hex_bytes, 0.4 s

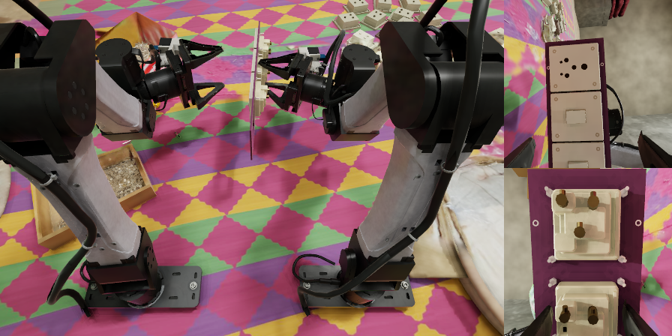R 30 406 481, -91 2 40, 3 100 2, 57. L -69 388 475, 90 0 43, 4 -100 -8, 88. Camera 565, 1 85 52, 100 -1 0

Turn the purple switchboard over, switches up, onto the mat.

8067F97FD80B80E7F79CB7B97CF88C8137E17F20DF
